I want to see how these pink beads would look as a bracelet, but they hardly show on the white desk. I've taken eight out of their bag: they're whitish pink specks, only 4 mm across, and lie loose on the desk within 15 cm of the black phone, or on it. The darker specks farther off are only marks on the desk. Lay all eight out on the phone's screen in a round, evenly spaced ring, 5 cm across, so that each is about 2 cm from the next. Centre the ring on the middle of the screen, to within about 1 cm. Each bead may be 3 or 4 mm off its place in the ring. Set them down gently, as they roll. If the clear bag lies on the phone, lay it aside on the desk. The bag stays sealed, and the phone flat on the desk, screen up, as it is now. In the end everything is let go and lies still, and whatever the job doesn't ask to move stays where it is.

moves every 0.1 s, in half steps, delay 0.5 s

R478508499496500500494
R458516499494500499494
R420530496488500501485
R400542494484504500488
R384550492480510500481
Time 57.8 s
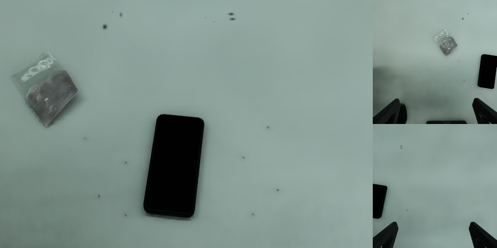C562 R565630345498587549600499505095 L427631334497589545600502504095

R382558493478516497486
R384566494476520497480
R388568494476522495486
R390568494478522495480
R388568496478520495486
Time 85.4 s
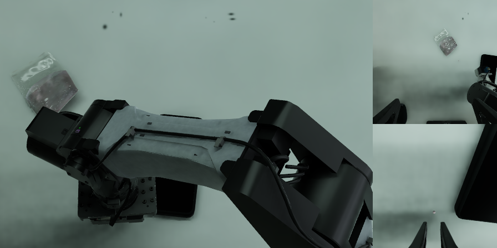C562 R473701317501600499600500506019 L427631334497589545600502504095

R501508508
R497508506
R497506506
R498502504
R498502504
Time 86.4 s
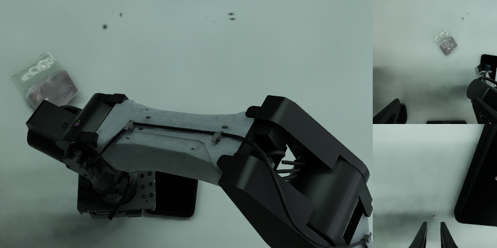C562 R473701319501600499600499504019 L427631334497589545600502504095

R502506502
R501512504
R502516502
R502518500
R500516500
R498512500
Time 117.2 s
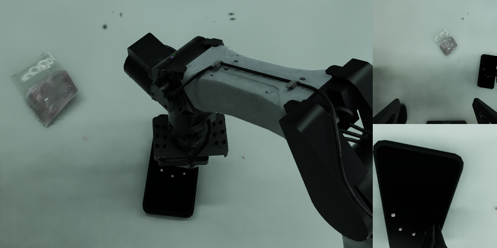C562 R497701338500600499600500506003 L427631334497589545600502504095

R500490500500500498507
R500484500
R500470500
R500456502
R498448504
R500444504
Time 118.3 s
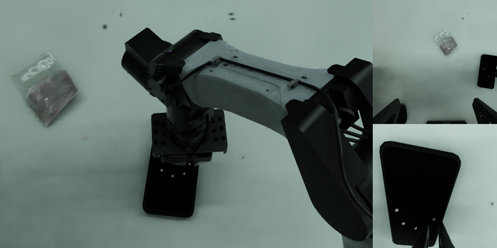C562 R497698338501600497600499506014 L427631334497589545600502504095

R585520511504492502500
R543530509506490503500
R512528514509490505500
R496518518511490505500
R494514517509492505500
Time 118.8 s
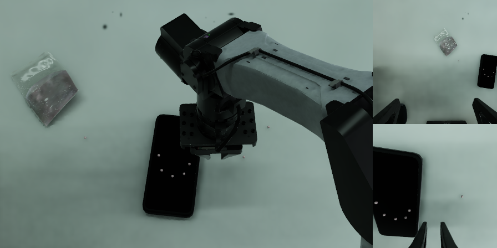C562 R513694339501600496600499501019 L427631334497589545600502504095

R496508514508494503500
R499504512506496501500
R501502508
R501500506
R503498504
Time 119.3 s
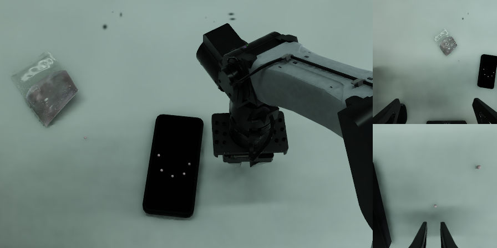C562 R518701339501600496600499503019 L427631334497589545600502504095

R504498502
R504498502
R504498502
R504498502
hold
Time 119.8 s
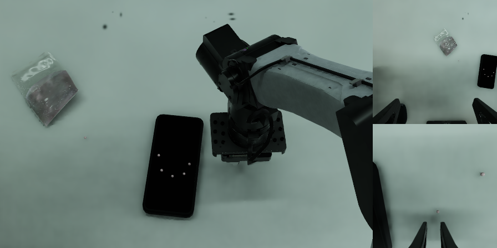C562 R518702340499600498600501504019 L427631334497589545600502504095

hold
hold
hold
R501482506
R503468510
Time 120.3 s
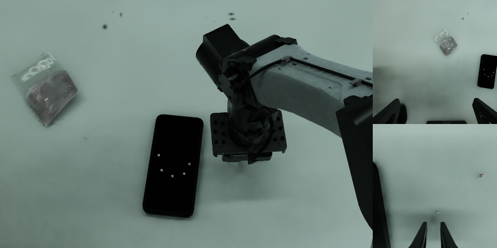C562 R518702340500600499600500506019 L427631334497589545600502504095

R504474517
R503482523
R504496517
R503506508
R501510506
R499514506
R501512504
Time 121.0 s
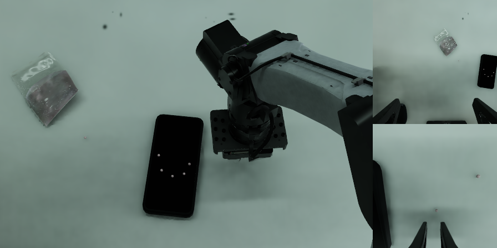C562 R518700341500600499600500506019 L427631334497589545600502504095

R502510502
R502508502
R502506502
R504506500
R504506500
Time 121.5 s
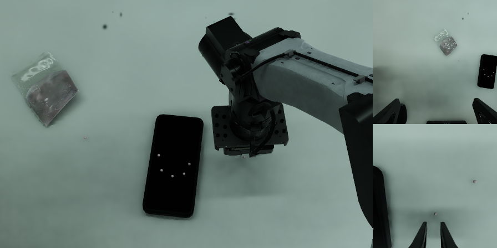C562 R518700343500600500600500507019 L427631334497589545600502504095

R502506502
R502504502
hold
hold
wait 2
R500504502
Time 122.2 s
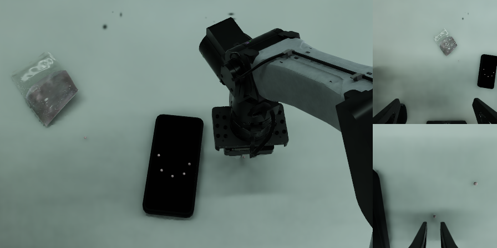C562 R519702343500600499600500506019 L427631334497589545600502504095

R502512502
R502516502
R502520498
R500520498
R500516498
R500512498
R500508496
R500506496
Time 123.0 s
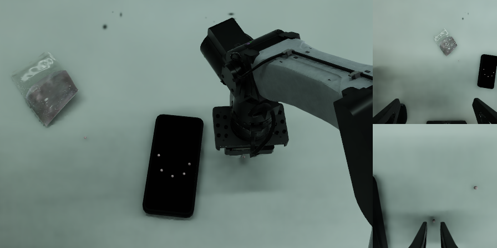C562 R519703343500600500600500506019 L427631334497589545600502504095

R503506494
R503506494
R503504494
R503504494
R503504494
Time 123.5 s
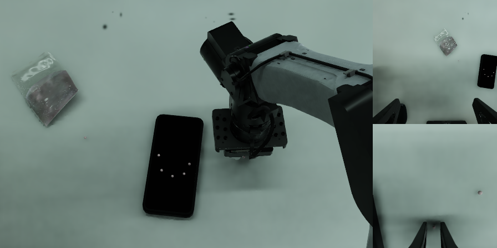C562 R519704344500600500600500506019 L427631334497589545600502504095

R503504494498500500495
R503506494498500500495
R503504494498500500494
R503504494498500500494
R503504494496500500495
R503504494496500500495
R503492494496500500495
R501480494498500500495
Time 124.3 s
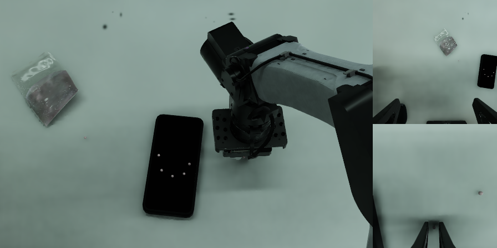C562 R519705344500600500600500506015 L427631334497589545600502504095

R499464494
R499450496
R496434501
R493422507503500504507
R479422507505500505500
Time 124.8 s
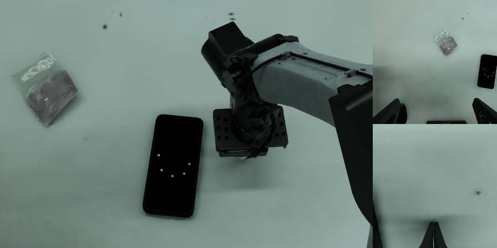C562 R519705344500600500600500506003 L427631334497589545600502504095

R465428504
R437446500
R414460497
R398476497
R398492497498506500500
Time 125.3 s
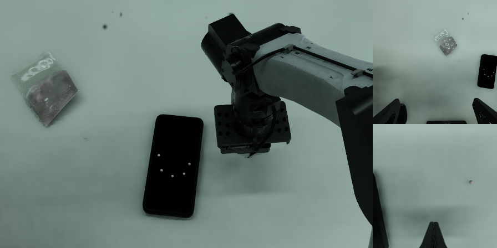C562 R519698343501600498600499506002 L427631334497589545600502504095

R418500498498508500500
R436502498500510502500
R464506498500510502500
R480512502502508502500
R483512504501506504500
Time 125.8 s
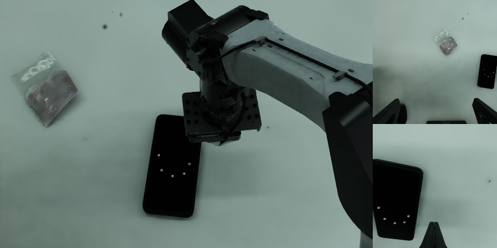C562 R504693344500600499600500510002 L427631334497589545600502504095

R483512504503504504500
R488508501
R488502499
R488498499
R488496499
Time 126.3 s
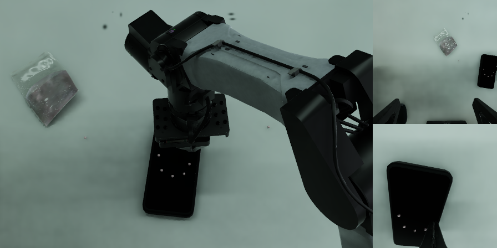C562 R498697344501600498600499507002 L427631334497589545600502504095

R488496499
R488496499
R490496499
R492496499
R494496501
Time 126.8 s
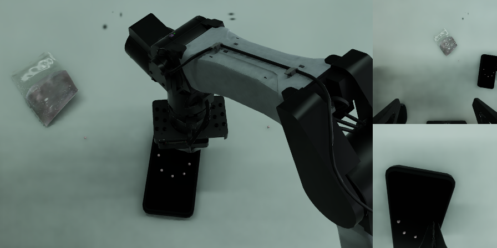C562 R498698344501600499600499507002 L427631334497589545600502504095

R496496501
R496496503
R496496503
R498496504
R498496504
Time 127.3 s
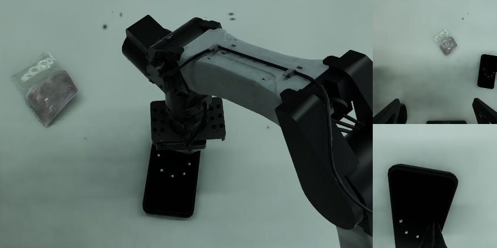C562 R497698343501600499600499506002 L427631334497589545600502504095

hold
hold
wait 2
R500506500
R500514500
R500518500
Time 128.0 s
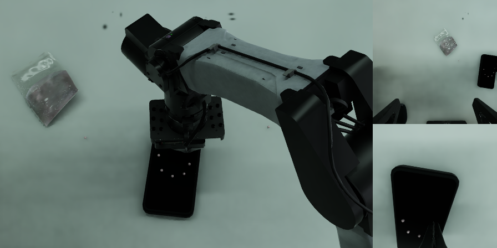C562 R496698344500600499600500506002 L427631334497589545600502504095

R500522498
R502520496
R505516493
R507514491
R507514491
R509514489
R509514489
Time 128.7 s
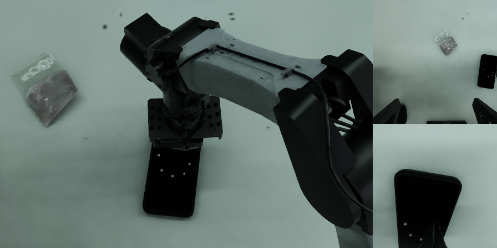C562 R495699345499600501600501506002 L427631334497589545600502504095

R507512491
R502506496
hold
hold
hold
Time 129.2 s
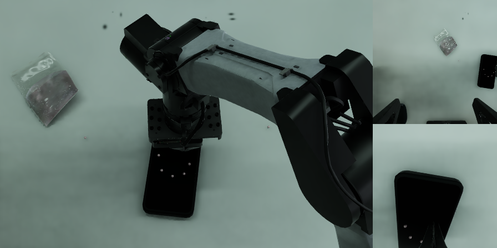C562 R496700344499600500600501506003 L427631334497589545600502504095

hold
R500500498498500500514
R500498498498500500512
R500492500500500500508
R502484500
R502470500
R500456500
R498444502
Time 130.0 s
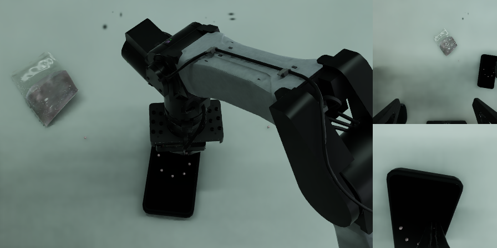C562 R496701344500600499600500506010 L427631334497589545600502504095

R495436505
R511442507504500502506
R525448511504500502506
R556456521
R581462530
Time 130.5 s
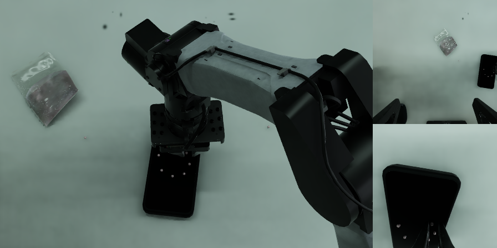C562 R497699343501600498600499506014 L427631334497589545600502504095

R608468536
R616474537
R608482536506494503500
R600488537506492503500
R577502532508490503500
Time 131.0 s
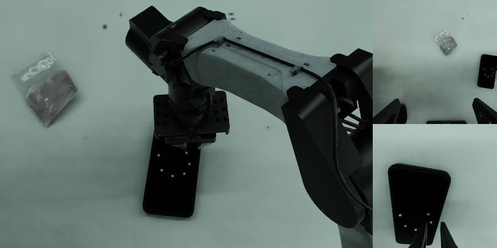C562 R502695345501600497600499505019 L427631334497589545600502504095

R557512527508490503500
R530518518510490503500
R512522516510492503500
R504518517510494503500
R502514516508496503500
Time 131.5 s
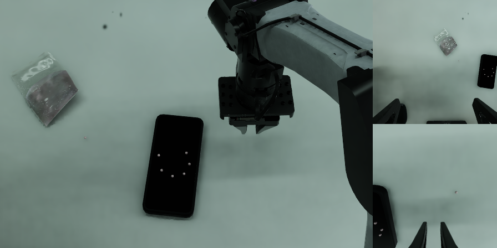C562 R523695351501600495600499502019 L427631334497589545600502504095

R502508516506498503500
R504504513
R505502509
R507498507
R507498507
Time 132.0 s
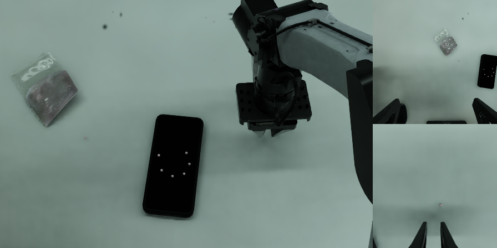C562 R528701352500600497600500506019 L427631334497589545600502504095

R507498505
R505498505
R504498502
hold
hold
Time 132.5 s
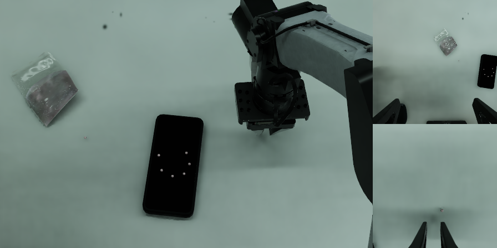C562 R527702353500600498600500506019 L427631334497589545600502504095

hold
R503482506
R506468513
R508474517
R507484523
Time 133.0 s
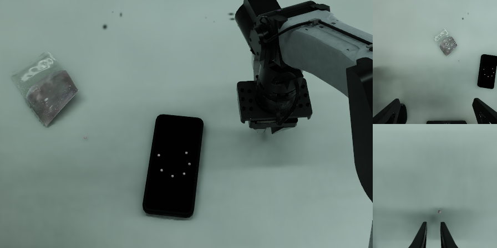C562 R528702353500600498600500506019 L427631334497589545600502504095

R504500513
R503510506
R500512504
R498512504
R498508504
R500506502
R500506500
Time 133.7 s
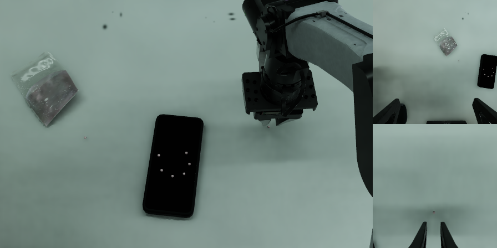C562 R530700356499600499600501506019 L427631334497589545600502504095

R500506500
R500506500
R500504500
hold
hold
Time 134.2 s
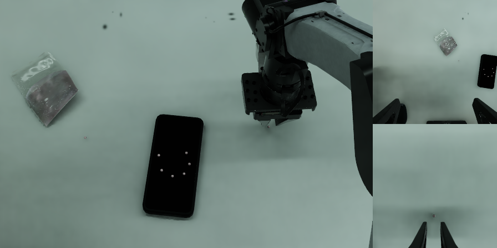C562 R530701357499600499600501506019 L427631334497589545600502504095

hold
R500506500
R500514500
R500518500
R500520498
R500516500
R500514502
R500508502
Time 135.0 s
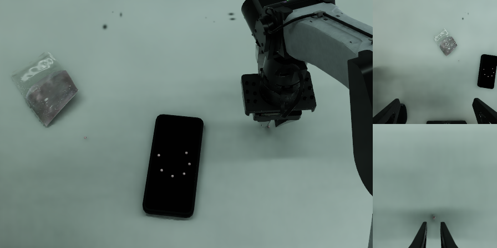C562 R530702357499600499600501506019 L427631334497589545600502504095

R500506500
R500504498
R500504498
R500504498
R500504498
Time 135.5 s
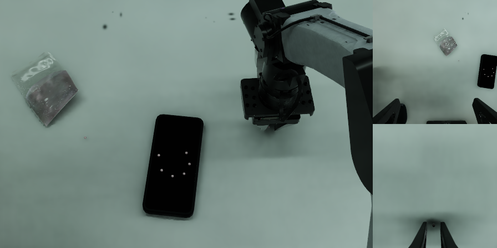C562 R530705357500600499600501506019 L427631334497589545600502504095

R500504498
R500504498
R500504498500500500495
R500506500502500500495
R500506498502500500494
R500504498500500500494
R500504498500500500495
R500506498500500500495
R500492496500500500495
R500480496500500500495
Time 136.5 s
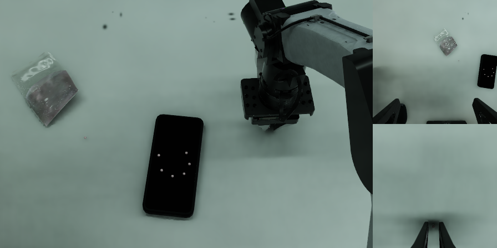C562 R530705357500600499600500506015 L427631334497589545600502504095

R500464496
R500448496
R500434498
R497420506504500500507
R482418502504496500500
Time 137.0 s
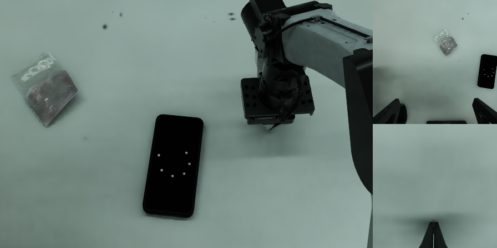C562 R530705357500600500600500506003 L427631334497589545600502504095

R467422494504492500500
R434440480504484500500
R403454468502476502500
R378462463504470502500
R367466465504470502500
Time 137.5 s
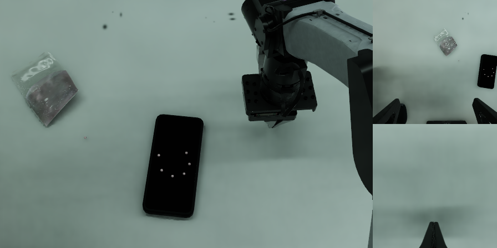C562 R530699357500600498600500506003 L427631334497589545600502504095

R371476468504472502500
R379488467500474500500
R411500471498482498500
R434504480498488498500
R467508490
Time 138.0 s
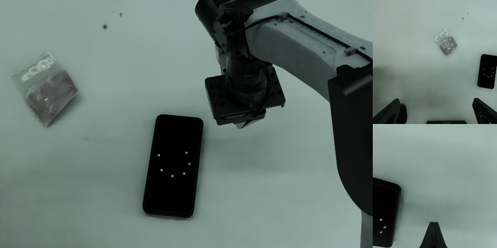C562 R511693351500600499597500526003 L427631334497589545600502504095

R484512498
R492510501
R492512501
R494510499
R494504499
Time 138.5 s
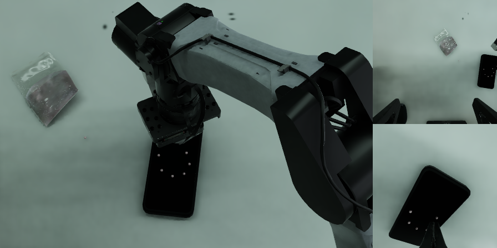C562 R493696345501600498591500542003 L427631334497589545600502504095

R494498501
R496496500
R496496500
R496496500
R496496500
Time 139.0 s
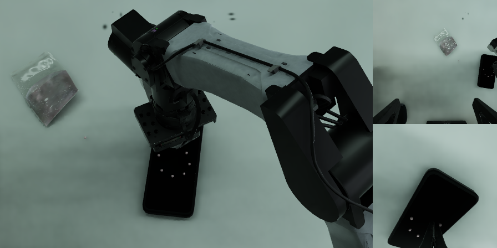C562 R492698346501600499591500542003 L427631334497589545600502504095

R498496500
R498496500
R498496500
R498496502
R498496502
hold
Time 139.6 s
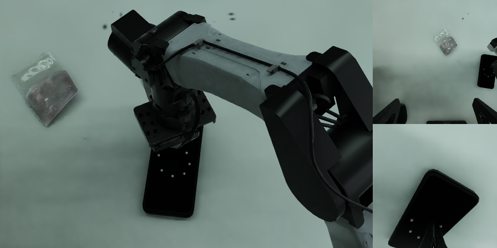C562 R492698346501600499592500540003 L427631334497589545600502504095

hold
hold
hold
R500508500
R500514500
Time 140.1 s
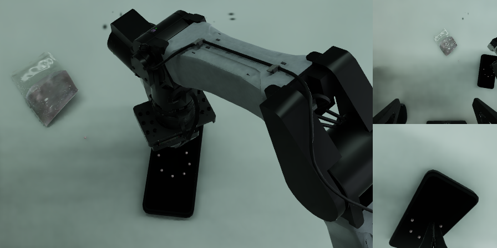C562 R492698346500600499592500540003 L427631334497589545600502504095

R500518500
R500520500
R500518500
R502516498
R502512496
R502512496
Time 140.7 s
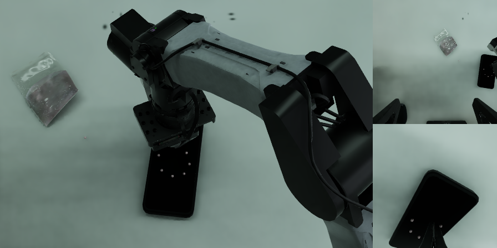C562 R492698346501600499592500540003 L427631334497589545600502504095

R502512496
R504512497
R502508496
R500504498
hold
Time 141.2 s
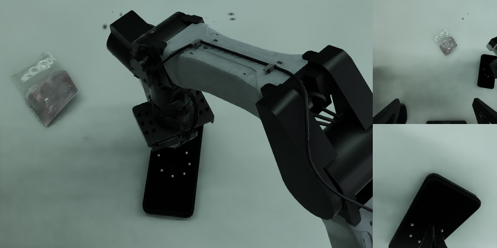C562 R492699346500600499592500540003 L427631334497589545600502504095

hold
hold
hold
R500498498500500500514
R500498498500500500512
